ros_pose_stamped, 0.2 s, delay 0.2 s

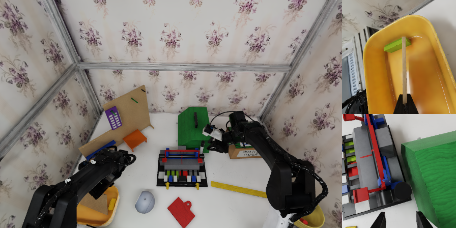R 412 -151 151, 16 64 -75, 97 -25 0, 33. L 181 372 117, -16 67 -73, 85 -28 -44, 3. Camera -55 17 851, 69 4 -72, 5 -100 -1
right_pose: {position: {x: 0.4122, y: -0.1515, z: 0.1509}, orientation: {x: -0.740, y: -0.575, z: -0.276, w: 0.215}}
right_gripper: {position: 0.0328}
left_pose: {position: {x: 0.1806, y: 0.3719, z: 0.1167}, orientation: {x: -0.790, y: -0.490, z: -0.115, w: 0.350}}
left_gripper: {position: 0.0035}

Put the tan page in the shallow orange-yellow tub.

right_pose: {position: {x: 0.4125, y: -0.1517, z: 0.1491}, orientation: {x: -0.741, y: -0.574, z: -0.276, w: 0.214}}
right_gripper: {position: 0.0340}
left_pose: {position: {x: 0.1845, y: 0.3808, z: 0.0926}, orientation: {x: -0.766, y: -0.462, z: -0.062, w: 0.443}}
left_gripper: {position: 0.0000}
